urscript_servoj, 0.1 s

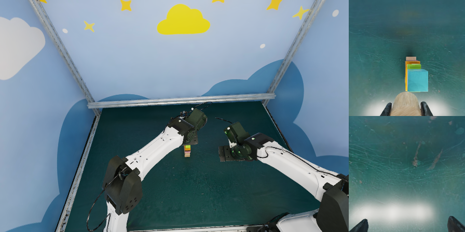R joints 25 86 61 -47 8 24, 306 -194 122, 34 -1 -94, -2 -100 0, 92. L joints -44 115 106 -58 -17 -40, 377 14 171, 46 -3 -89, -1 -100 3, 28. Camera -45 65 832, 65 -1 -76, -5 -100 -3
servoj([0.4385, 1.4964, 1.0728, -0.8278, 0.1407, 0.4135]) # right
rq_move(2) # right
servoj([-0.7677, 2.0153, 1.8492, -1.0201, -0.2954, -0.7031]) # left
rq_move(178) # left

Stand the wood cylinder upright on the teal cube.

rq_move(0) # right
servoj([-0.7628, 2.0893, 1.9828, -1.0900, -0.2912, -0.6896]) # left
rq_move(255) # left
